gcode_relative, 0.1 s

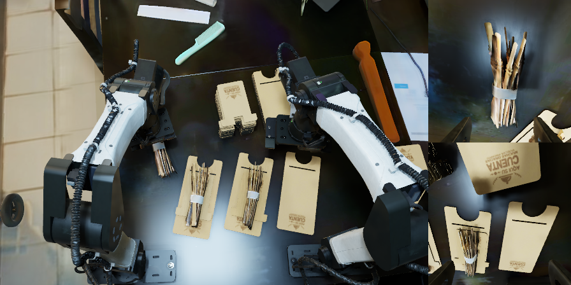R 249 -144 119, -4 4 -100, -11 -99 -4, 93. L 291 177 73, 1 0 -100, 30 -95 0, 57. Camera -17 43 918, 33 -1 -94, -4 -100 0

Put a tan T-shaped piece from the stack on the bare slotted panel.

T1 G91 G1 X20.7 Y16.4 Z7.6 A0.0 B-1.7 C2.0 S83.1
T2 G91 G1 X0.0 Y0.0 Z0.0 A0.0 B0.0 C0.0 S57.9
